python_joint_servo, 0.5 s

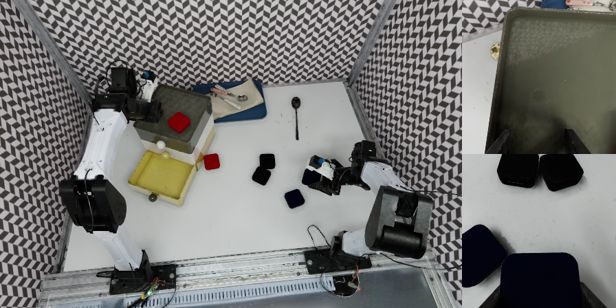R joints -20 81 40 -40 -43 -83, 258 -278 61, 33 59 -74, 90 -43 7, 57. L joints -6 106 105 -53 9 13, 480 240 221, 55 -20 -81, -35 -94 0, 43. Camera -116 29 942, 49 -3 -87, -9 -100 -2
right.servo_j([-0.358, 1.408, 0.691, -0.690, -0.747, -1.449])
right.gripper.move(0.057)
left.servo_j([-0.097, 1.855, 1.841, -0.933, 0.151, 0.223])
left.gripper.move(0.043)

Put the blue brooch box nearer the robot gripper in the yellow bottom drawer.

right.servo_j([-0.053, 1.219, 0.701, -0.695, -0.663, -1.061])
right.gripper.move(0.016)
left.servo_j([-0.096, 1.877, 1.822, -0.941, 0.153, 0.232])
left.gripper.move(0.044)
